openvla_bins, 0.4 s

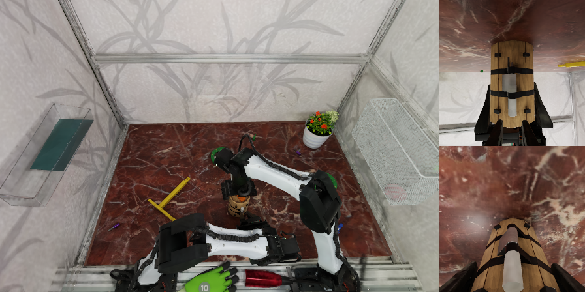R 74 200 880, 0 64 77, 99 -11 10, 79. L 91 248 801, -18 -35 92, -98 14 -14, 20. Camera 885, 1 -63 -78

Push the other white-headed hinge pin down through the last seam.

128 128 128 128 128 128 196 91 133 108 107 122 102 54
